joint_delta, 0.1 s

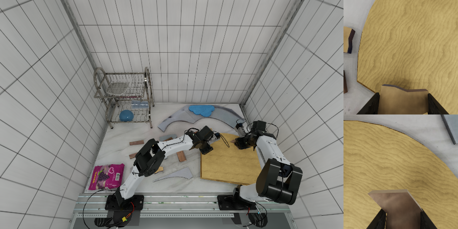R joints -21 83 56 -43 -13 -35, 310 -377 94, 39 9 -92, 29 -96 3, 38. L joints -57 126 102 -30 5 10, 295 -180 76, 23 -53 -82, -93 -38 -2, 61. Camera -115 49 892, 64 0 -77, 0 -100 0

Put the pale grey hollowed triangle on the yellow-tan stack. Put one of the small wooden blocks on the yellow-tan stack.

R441522478506450399462 L471612687459480455459
